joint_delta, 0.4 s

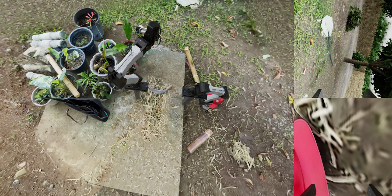R joints -80 208 83 65 -4 84, 61 -525 45, 15 -47 -87, -24 83 -50, 63. L joints -33 55 64 -30 -24 -103, 304 139 849, 94 -11 -32, 33 3 94, 51. Camera -410 110 1578, 28 3 -96, 13 -99 1

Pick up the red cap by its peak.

R549491505504540562499 L500500500500500500499
